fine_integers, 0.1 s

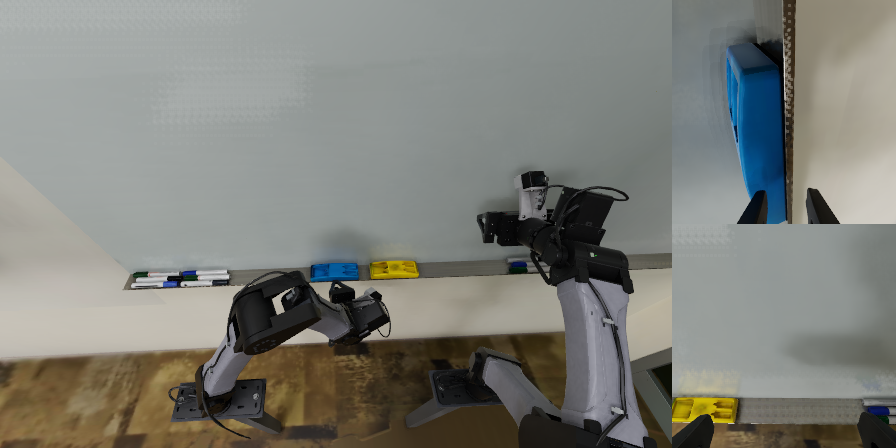R 281 -355 316, 84 1 -54, 1 -100 0, 92. L 281 18 14, 91 18 -38, -39 1 -92, 26. Camera -127 35 811, 63 -3 -77, -4 -100 0
28059,-35521,31602,-27480,-60,-15074,9200,28136,1796,1408,-15289,13774,-8328,2573

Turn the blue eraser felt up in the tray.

28060,-35520,31607,-27478,-60,-15077,9200,28649,1876,1336,-15292,13880,-8321,2492
